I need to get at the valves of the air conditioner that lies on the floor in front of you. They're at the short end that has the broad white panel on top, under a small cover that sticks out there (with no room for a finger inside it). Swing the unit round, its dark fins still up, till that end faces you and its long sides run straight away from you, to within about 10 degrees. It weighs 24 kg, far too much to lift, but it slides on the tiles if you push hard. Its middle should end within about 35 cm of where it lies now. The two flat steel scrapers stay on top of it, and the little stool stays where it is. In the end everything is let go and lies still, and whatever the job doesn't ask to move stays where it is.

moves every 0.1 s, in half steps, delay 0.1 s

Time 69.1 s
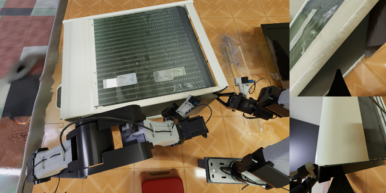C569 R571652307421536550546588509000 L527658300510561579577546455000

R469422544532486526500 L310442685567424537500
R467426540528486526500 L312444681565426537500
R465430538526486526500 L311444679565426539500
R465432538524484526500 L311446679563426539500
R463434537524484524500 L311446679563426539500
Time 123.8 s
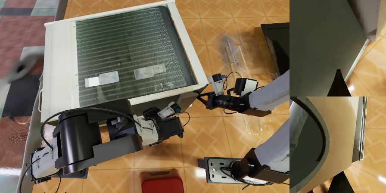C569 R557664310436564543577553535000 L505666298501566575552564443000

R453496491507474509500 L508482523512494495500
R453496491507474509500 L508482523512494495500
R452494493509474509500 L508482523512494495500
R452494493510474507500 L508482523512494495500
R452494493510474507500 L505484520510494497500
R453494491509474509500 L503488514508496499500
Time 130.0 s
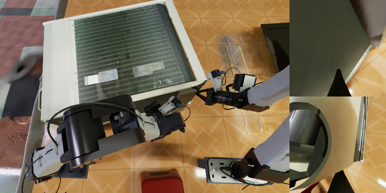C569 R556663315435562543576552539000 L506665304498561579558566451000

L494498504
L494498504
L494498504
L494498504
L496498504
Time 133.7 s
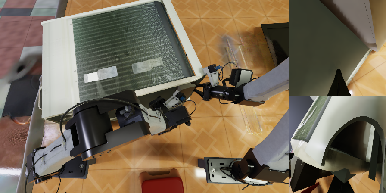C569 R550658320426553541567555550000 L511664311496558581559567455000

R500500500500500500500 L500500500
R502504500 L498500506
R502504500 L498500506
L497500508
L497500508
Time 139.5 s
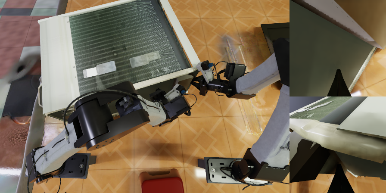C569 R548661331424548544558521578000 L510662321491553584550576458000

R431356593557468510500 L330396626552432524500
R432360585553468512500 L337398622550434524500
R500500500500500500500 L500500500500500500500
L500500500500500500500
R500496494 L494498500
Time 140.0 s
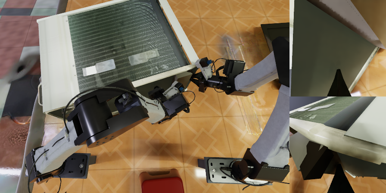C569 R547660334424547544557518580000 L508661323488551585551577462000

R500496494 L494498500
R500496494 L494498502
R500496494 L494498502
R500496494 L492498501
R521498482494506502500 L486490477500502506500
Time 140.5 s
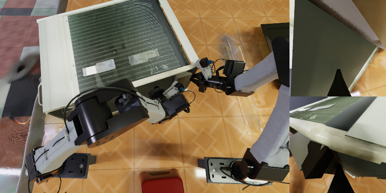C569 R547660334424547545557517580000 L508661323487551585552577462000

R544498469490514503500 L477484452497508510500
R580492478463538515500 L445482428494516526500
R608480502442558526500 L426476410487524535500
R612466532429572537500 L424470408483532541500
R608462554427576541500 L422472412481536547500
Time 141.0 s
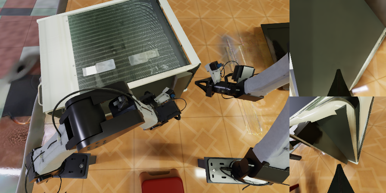C569 R559662328428552547569540561000 L494661315481550585537583459000

R578466580427570541500 L412480417476538554500
R553468592427566539500 L410488419476542558500
R521476602427558539500 L405492425474542560500
R501490602423554539500 L401496431471542562500
R481508601421552538500 L398500438470536560500
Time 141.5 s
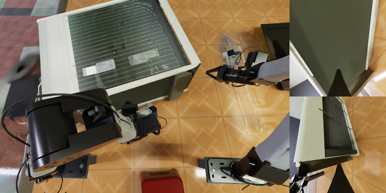C569 R570658342433558547566575502000 L471658302476552582496584446000

R473516598419552536500 L396504444468534560500
R472514606426552531500 L391508450466528556500
R474512614432550525500 L385510450466524554500
R467510598453536517500 L381512459465510546500
R460512579471524510500 L380514467465498538500
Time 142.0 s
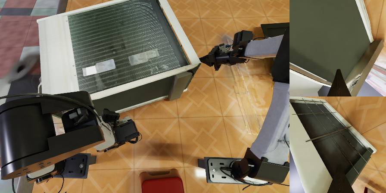C569 R564661363431563537543576451000 L447658294465552577457565437000

R456512547484510505500 L399514485472482520500
R456510527490502501500 L418514496479474507500
R461506513494500498500 L438514499484474499500
R467502510496498496500 L448516496486478495500
R475502508 L463516491486484495500
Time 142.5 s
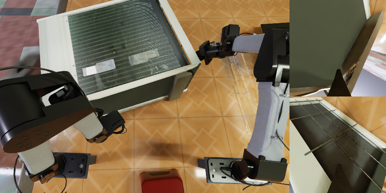C569 R554663369430563533538572443000 L426659295444552564463554424000

R481500507500498496500 L469516488486488495500
R487500507 L477516484486492495500
R488500505 L481514483486494495500
R488500505 L491514481486498493500
R488500505 L493514481486500495500
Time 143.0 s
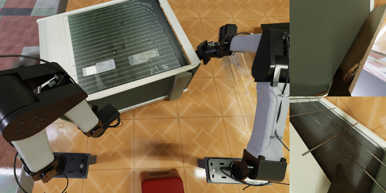C569 R553663369430564532539572443000 L421659296438553558472554421000

R488500505 L493514481488500495500
R488500505 L495512482488500495500
R490498505 L493512481488502495500
R490498505 L495512484488502495500
R490498505 L493512481488502497500
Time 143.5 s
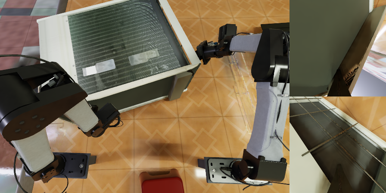C569 R553663370431565533540572443000 L421659296438554557473554420000

R490498505 L493510481488502497500
R490498505 L493510481488502497500
R490498505 L493510481488502497500
R490498503 L493510481488502497500
R492498501 L493510481488502497500
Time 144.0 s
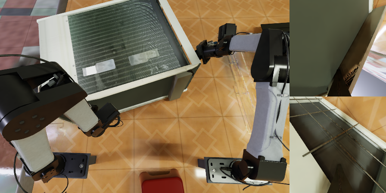C569 R552663370431565533540572443000 L421659296438554557473553420000

R492500497 L493508481490500497500
R492500497 L493508481490500497500
R492500495 L495508484492502497500
R492500495 L495508484492502497500
R492500495 L495508484492502497500
R492500495 L495508484492500497500
R492500495 L495508484492500497500
R492500495 L495508484492500497500
R492500495 L495508484492502497500
R492500495 L495508484492502497500
R488498493500496504500 L491502483492502503500
R483496491500494504500 L487498485493504510500
R455488483501488510500 L475494480493502514500
R429480477501482518500 L460490473492500522500
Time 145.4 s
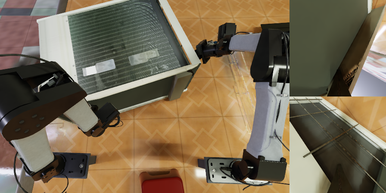C569 R552663371432565533540572443000 L421660296438555557473553419000

R389468460500470528500 L441482462492498531500
R348454445499458540500 L421472454491496539500
R315440428498448550500 L404464443488494549500
R282426412498438560500 L387454434488492559500
R264418403497434564500 L379450429487492563500
R245410391497428570500 L369444422487492569500
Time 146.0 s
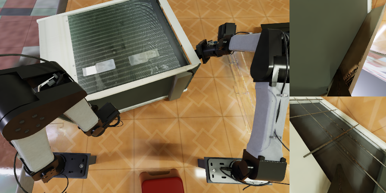C569 R552663371432565533541572443000 L420660296438554556473552419000

R240406385497424574500 L367440420485492571500
R236402379494422576500 L368440416485492569500
R234400376496422576500 L368438416485492565500
R239398373494424576500 L370438418486490557500
R249400373495426574500 L378442419484490549500
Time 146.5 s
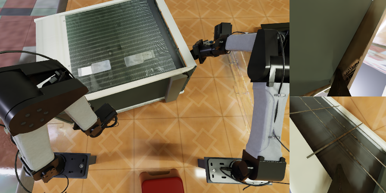C569 R546662369428563529541573445000 L414656294429545555470551419000

R500500500500500500500 L500500500500500500500
R500500500500500500500 L500500500500500500500
R488498497 L500502494
R488496497 L499502492
R488496497 L498502494
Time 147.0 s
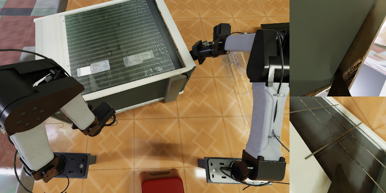C569 R546663369428563529541572445000 L413656295429545554471552420000

R488498497 L498502494
R488496497 L498502494
R480498495500496504500 L497516490494504504500
R473500492500494504500 L495530488488508505500
R449490486501488510500 L482524479485506511500
R425482479501480516500 L470508472485502517500
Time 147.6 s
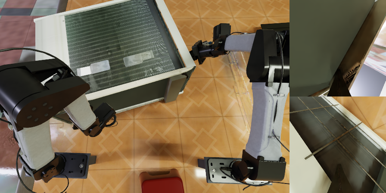C569 R546663369428563529541572445000 L413658295429545555470552420000

R388468464500470528500 L454492465484498523500
R351452449501460538500 L439484453484494529500
R320438433501450546500 L424476442483492537500
R291424417500442556500 L411468433481490545500
R274416405499436562500 L403464427478490549500
R259408394497430566500 L395460422478490551500
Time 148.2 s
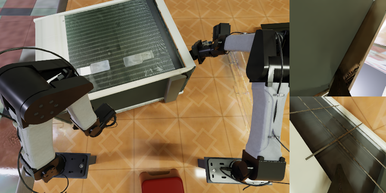C569 R546663370428563529541573446000 L413659295429544555469550419000

R253406388495428568500 L394456418478490551500
R250400384495426572500 L396456414476490552500
R248400379497426572500 L394450412478490551500
R500500500500500500500 L500500500500500500500
R500500500500500500500
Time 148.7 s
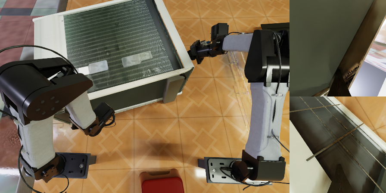C569 R544663369427563528542573446000 L410658295426542553469550419000

R488498497 L502504498
R488498497 L498504494
R488498497 L498504494
R488498497 L498502494
R488498497 L498502494
R480498495500496504500 L497506492494504502500
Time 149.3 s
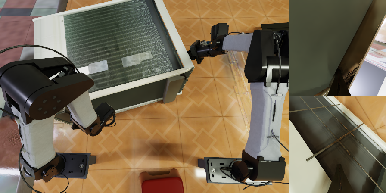C569 R544663369427563528542573446000 L410659295426541553469549418000

R475500492500494504500 L495510490488506503500
R451492486501488510500 L481506481483504509500
R427482479501482516500 L472500474483502515500
R390468464502470526500 L458492465484498521500
R353452447501460536500 L443484454484494527500
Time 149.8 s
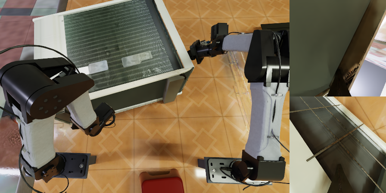C569 R544663369428563529542573446000 L410659295426542553467546418000

R323438431501450546500 L430476445484492533500
R291424417500442554500 L416470436483490539500
R276416406500436560500 L411464429481488543500
R261408394497430566500 L405460423479488547500
R255404388497428568500 L405458421479488547500
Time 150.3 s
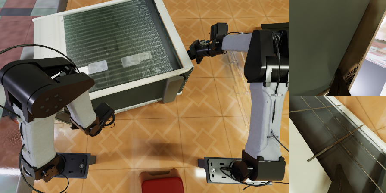C569 R543663370428563529543574447000 L409659295425541552467546417000

R252400382497426570500 L408456419476490548500
R500500500500500500500 L500500500500500500500
R500500500500500500500
R488498497 L502504502
R488496497
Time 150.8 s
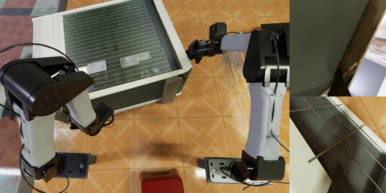C569 R542662370427562528543574448000 L408658295424539551467545417000

R486496497 L498502496
R488496497 L498502496
R488496497 L498500496
R480500495500496504500 L497504492492502501500
R473502492500494506500 L495508490486506503500
R449494482499486512500 L483502483483504509500
R424486474501480516500 L472496474483500513500
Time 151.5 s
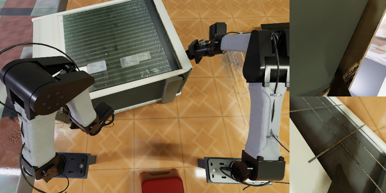C569 R542662370427562528543574448000 L408659295423539551466543416000

R387474458500470526500 L457488463485496519500
R350460439499458536500 L441480454486492527500
R319446421497448546500 L428470441483490535500
R289434402496440554500 L415462430481488541500
R271426391496434560500 L407456425479488547500
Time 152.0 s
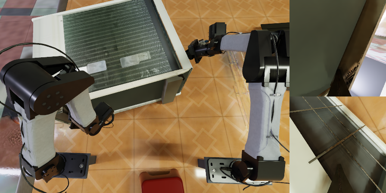C569 R541663370427563529543574448000 L408659295423539551465541416000

R256418380493428564500 L402450419478488551500
R253416372491426568500 L404448415476490552500
R251412368491424570500 L408448413474492550500
R251410364491424570500 L410444415479490547500
R500500500500500500500 L500500500500500500500
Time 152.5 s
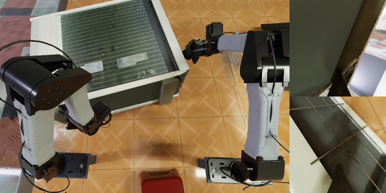C569 R538662369426562527544574450000 L404657294419533548465539415000

R500500500500500500500
R488498495 L504506498
R488498495 L500504494
R488498495 L500504494
R488498495 L500502494
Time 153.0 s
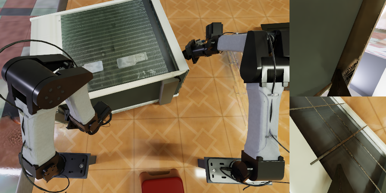C569 R538662369426562527544574450000 L404657294418533547466538414000

R488498495 L500502494
R480502493500496504500 L500512494492504499500
R475508490500494504500 L499522492486508499500
R450504476497488510500 L487516483482506505500
R426500465495480516500 L480506474479502511500
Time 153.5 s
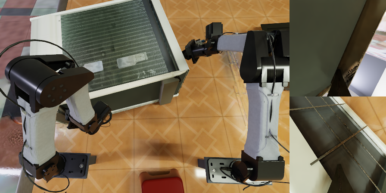C569 R538662370426562527544574450000 L404658295419533548466540415000

R390492442492470525500 L467494463479498517500
R353486419489460535500 L453488452480494521500
R323478397485450543500 L442480442478492526500
R293472375482440551500 L431474431478488532500
R277468361480436555500 L425470424475488536500
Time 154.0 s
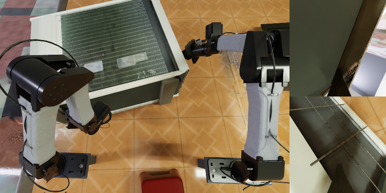C569 R538663370426562527544575450000 L403659295419533548464537414000

R262462348478430561500 L420464420475486538500
R257460342477428563500 L420462416473488540500
R255456338477426565500 L424462414471488540500
R500500500500500500500 L500500500500500500500
R500500500500500500500 L500500500500500500500
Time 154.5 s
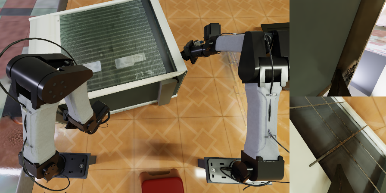C569 R536663369425561525544574450000 L401658294416530545465535413000

R488500493 L502504502
R488500493
R488500493
R488500493
R488500493
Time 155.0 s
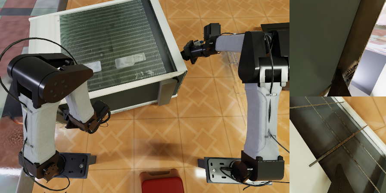C569 R536663369425561525544574450000 L401658294416530545465534412000

R488500493 L505502492491500487500
R488500493 L511502491484502475500
R488500493 L519502489479502452500
R488500493 L523504490474502438500
R488500493 L527510492473504428500
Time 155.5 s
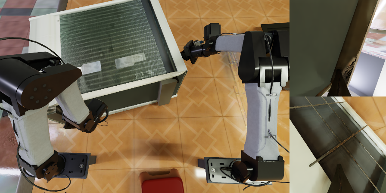C569 R536663369425561525544574450000 L401657293419542542472535411000

R488500493 L529516492473508424500
R488500493 L531516492477516424500
R488500493 L532516494481520426500
R488500493 L524514500486518447500
R488500493 L516512505490514467500
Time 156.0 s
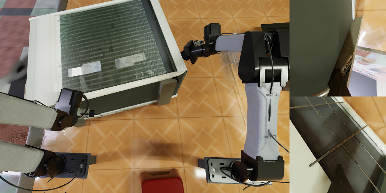C569 R536663369425561525544574450000 L402656293445575536491537408000

R488500493 L508512505493508483500
R488500493 L501504508497504490500
R488500493 L501500508500502494500
R488500493 L501498510
R488500493 L499496510
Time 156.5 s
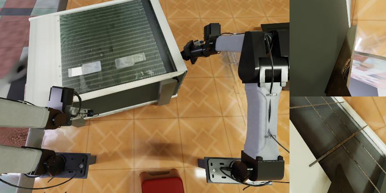C569 R536663369425561525544574450000 L402658292454582533494534406000

R488500493 L500496506
R488500493 L500496506
R488500493 L500496506
R488500493 L500496506
R488500493 L499496508
R488500493 L500496506
R488500493 L500496506
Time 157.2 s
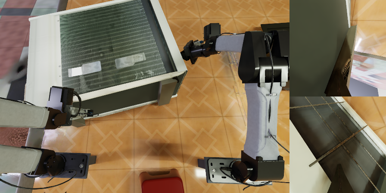C569 R536663369425561525544574450000 L402658292454583533494534406000

R488500493 L500496506
R488500493 L500496506
R488500493 L500496506
R481500491500496504500 L496494504500500504500
R475502490500494504500 L494492500498496506500
R451496478497488510500 L478484496499492516500
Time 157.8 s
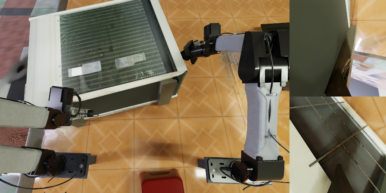C569 R536663369425562525544574450000 L402658292454583532494533406000

R430488469497482516500 L460476495502486524500
R395478452496472524500 L435462485505480540500
R360466434496462532500 L411448478506472557500
R332456418495452540500 L390432468505466571500
R303444399493444548500 L371416457504460585500
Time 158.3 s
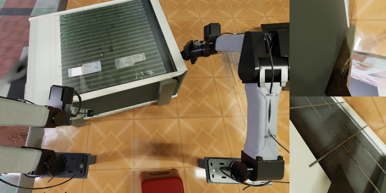C569 R536663369425562525544574450000 L402658292454583531494532406000

R288438388492438554500 L361406452503456592500
R274432377490434557500 L354398443501454598500
R273428373490432559500 L356398439501454600500
R271426369490430561500 L360398434499456598500
R500500500500500500500 L500500500500500500500
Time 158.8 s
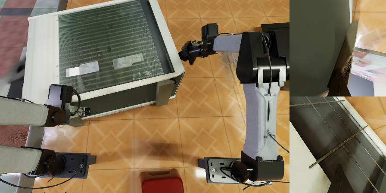C569 R533663368425561523545574450000 L398656293447579531496534406000

R500500500500500500500
R488498495 L500504502
R488498495 L498504500
R488498495 L498504498
R488498495
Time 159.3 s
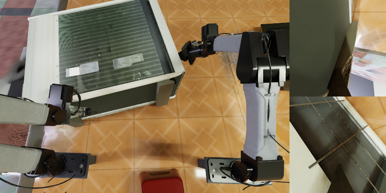C569 R533663368425561523545574450000 L398656293447579530496533406000

R488498495
R480498493498500500500 L496504498502502502500
R473498490496504498500 L496506498502506500500
R442488476496494506500 L477498486499500510500
R413476458495484516500 L462490475495492520500
R375458433494468528500 L438474463496482534500
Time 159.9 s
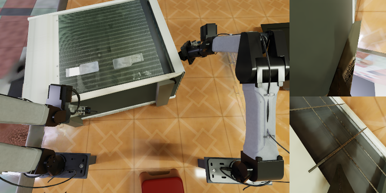C569 R533664369427563526545573449000 L398656295447578533495536407000

R334442410493454538500 L415458456496472550500
R300426385493442548500 L396442444495464564500
R265410361490430559500 L375424433494456578500
R233394334487418569500 L359404424495448592500
R203378308486406579500 L344384412494442606500
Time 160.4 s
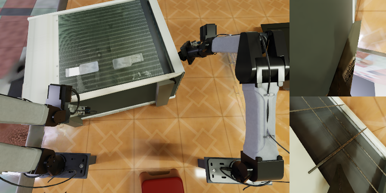C569 R532664369427563526544573448000 L397656295446577533496536407000

R207378310486406577500 L344386414497440600500
R217378315489410575500 L350394417500442588500
R500500500500500500500 L500500500500500500500
R500500500500500500500 L500500500500500500500
R500498504 L506496500
